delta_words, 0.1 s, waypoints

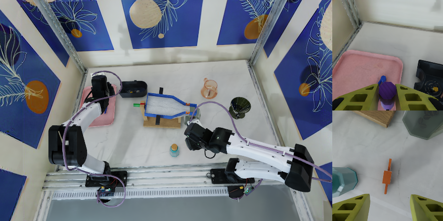R 91 830 331, -23 88 42, 92 5 39, 41. L -374 750 621, -28 49 82, 95 5 29, 15. Camera 935, -4 86 52, 100 5 0

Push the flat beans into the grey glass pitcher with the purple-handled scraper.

R left 7 down 8 near 6 tipnear 2 cw 8 tipright 3 close 1 L left 63 down 19 away 26 tipaway 6 cw 1 close 15
